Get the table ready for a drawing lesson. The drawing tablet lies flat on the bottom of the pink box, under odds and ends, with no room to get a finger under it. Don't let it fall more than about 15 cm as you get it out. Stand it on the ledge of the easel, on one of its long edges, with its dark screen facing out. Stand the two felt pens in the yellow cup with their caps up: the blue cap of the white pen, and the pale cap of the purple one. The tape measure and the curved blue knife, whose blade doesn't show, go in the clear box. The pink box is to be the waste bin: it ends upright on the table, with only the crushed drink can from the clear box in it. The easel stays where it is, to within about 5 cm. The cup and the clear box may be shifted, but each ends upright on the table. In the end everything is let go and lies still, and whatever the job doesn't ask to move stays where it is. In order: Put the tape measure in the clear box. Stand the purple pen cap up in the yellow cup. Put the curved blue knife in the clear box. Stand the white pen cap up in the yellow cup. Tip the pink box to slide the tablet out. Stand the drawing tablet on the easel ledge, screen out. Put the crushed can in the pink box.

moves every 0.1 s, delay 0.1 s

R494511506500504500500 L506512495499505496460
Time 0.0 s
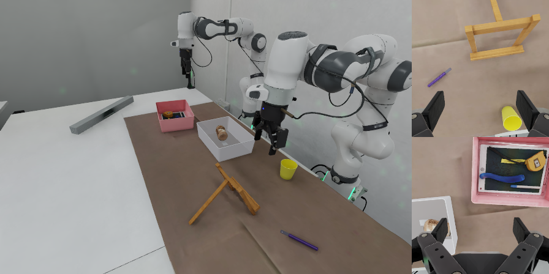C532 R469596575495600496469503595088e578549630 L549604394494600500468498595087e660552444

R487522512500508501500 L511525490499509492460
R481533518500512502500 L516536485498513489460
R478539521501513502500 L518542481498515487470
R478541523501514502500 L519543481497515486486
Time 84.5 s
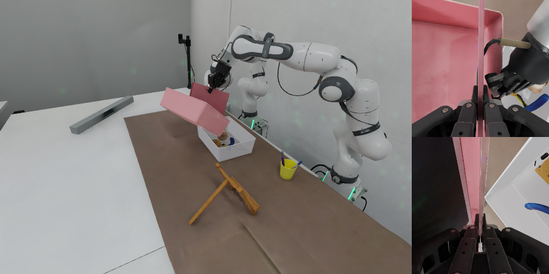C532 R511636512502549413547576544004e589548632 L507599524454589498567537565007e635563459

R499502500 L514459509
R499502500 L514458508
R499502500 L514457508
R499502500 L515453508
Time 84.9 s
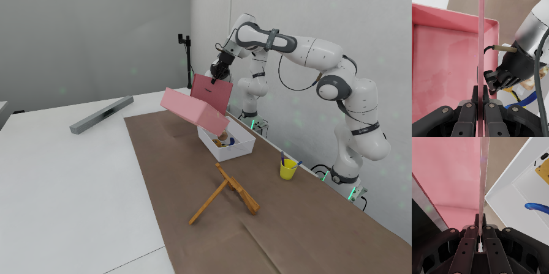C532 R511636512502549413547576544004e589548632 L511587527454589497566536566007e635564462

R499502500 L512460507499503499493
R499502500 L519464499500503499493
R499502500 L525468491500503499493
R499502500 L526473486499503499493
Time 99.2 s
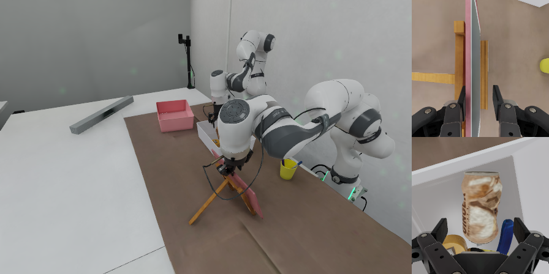C532 R526667540509600501599490514088e587549624 L528632398513590543584467544041e625581419

R505537498 L499499499499500501531
R504528497 L495486497496500507518
R504522497 L491473495493500513505
R504516497 L497463498492500516500
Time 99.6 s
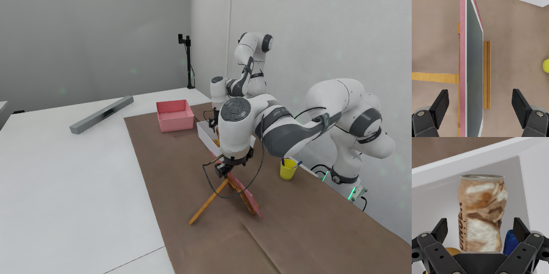C532 R526676541510599502599490514088e583550622 L526630397509591541585472544079e627579420

R504513497 L506460503492500515500
R504512497 L513466506493500512500
R504511497 L516475508495500509500
R504511497 L515484508496500508500
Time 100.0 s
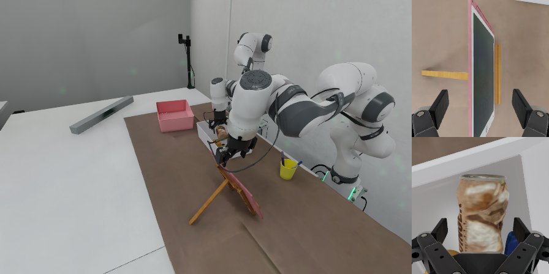C532 R526677541510599502599490514088e582550621 L525618397494594533588490546079e635569425

R503511498 L512490508498500506500
R503511498 L510493506498500505500
R503510498 L508494505499500505500
R502507498 L506494505499500505500
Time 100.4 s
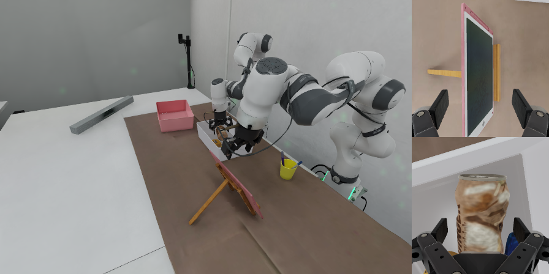C532 R527678541510600501599490514088e582550621 L528613398488595529589497546079e643562430

R501504499 L505493505500500504500
L505493505499500504500
L504493504499500504500
R500498500 L502495503500500503500
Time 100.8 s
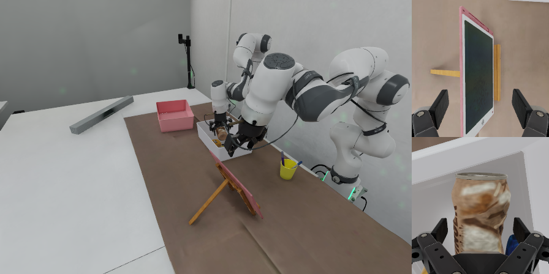C532 R527680540510599501598489514088e581550620 L530611399485595527589501546079e647559433

R500498500 L502497503
R500498500 L500498502
R500498500
R500498500 L498500501
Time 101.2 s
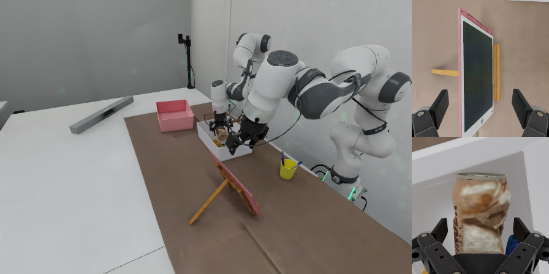C532 R527680540510599501598489514088e581550620 L531611400484595526589502546079e649558434

R500498500 L498499501
R500498500
R499498500
R499498500
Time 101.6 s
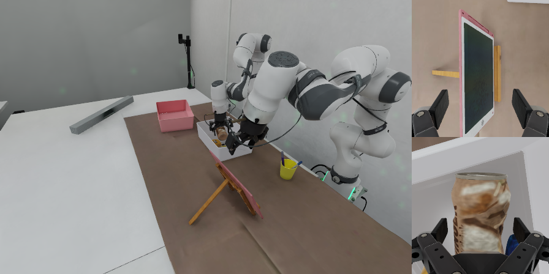C532 R527680540510599501598489514088e581550620 L530611400483595527589503546079e649558434

R499498500
R499498500
R499498500
R500498500
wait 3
R500499501501500500460
R500499501501500500460
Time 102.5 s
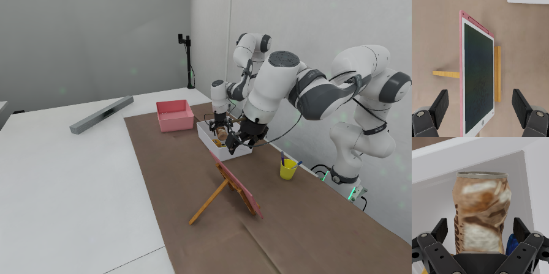C532 R527680540510599501599490514087e581550620 L530610400483595527589503546079e649558434

R501499501501500500460
R501499501500500499460
R501499501500500499460
R501499501500500499460
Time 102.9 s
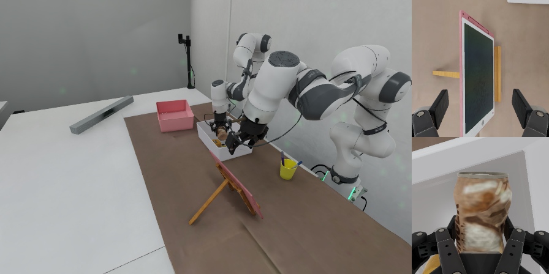C532 R527680540510600501599490514062e581550620 L530610400483595527589503546079e649558434

R501500501500500499460
R501500501
hold
hold
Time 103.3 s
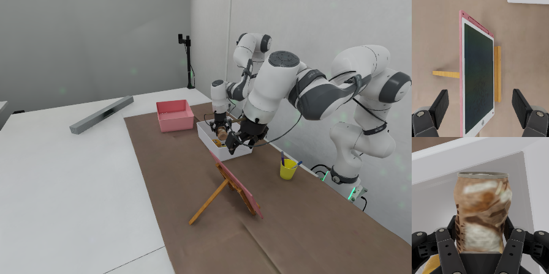C532 R527680540510599502599490514062e581550620 L530610400483595527589503546079e649558434

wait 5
R498475499
R495452499
R492430499
R490419499
R490417500
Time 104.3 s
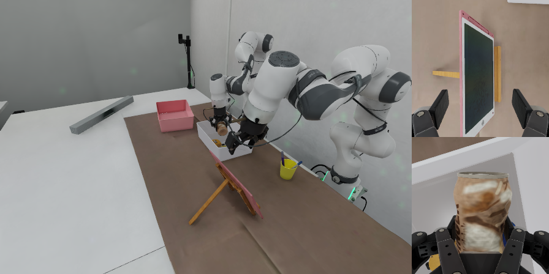C532 R526667540511599502599488513062e585549623 L530610400483595527589503546079e649558434

R490420501
R480434507
R470447512
R461471518
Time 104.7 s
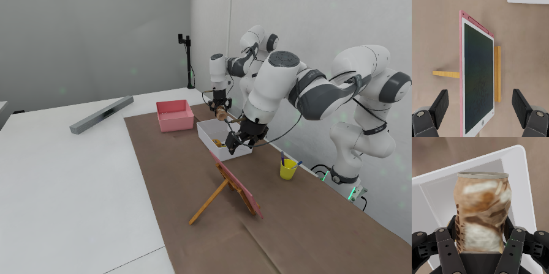C532 R524642541510600502599490513062e594549628 L530610400483595527589503546079e649558434

R455490521
R453505524
R453513524
R452517523502498500490
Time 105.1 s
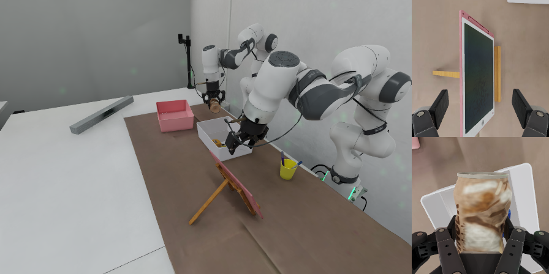C532 R513635548510599500599490512062e593548629 L530610400483595527589503546079e649558434

R450519522502498500490
R448519521502498500490
R446519520
R445519520502498501490
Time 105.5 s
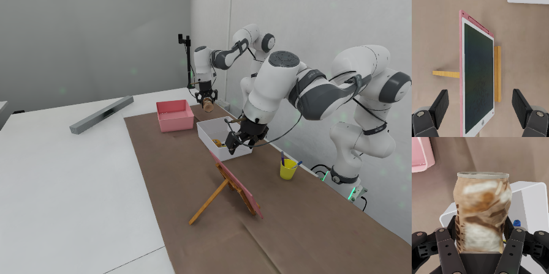C532 R503638556511599500599489512062e588549629 L530610400483595527589503546079e649558434

R444519520502498502490
R445519520501498502490
R445519521
R445519522
